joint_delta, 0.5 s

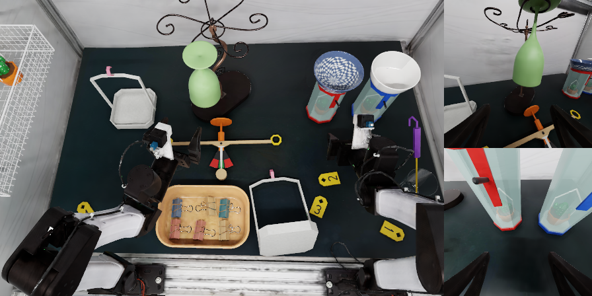R joints -1 90 24 37 -5 -1, 385 -293 64, 86 9 -50, 8 -100 -4, 88. L joints -26 87 17 72 -7 -1, 358 156 184, 95 -32 3, -32 -95 3, 88. Camera 9 0 876, 39 7 -92, 2 -100 -7

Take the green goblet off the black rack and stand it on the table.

L484576561596506523500
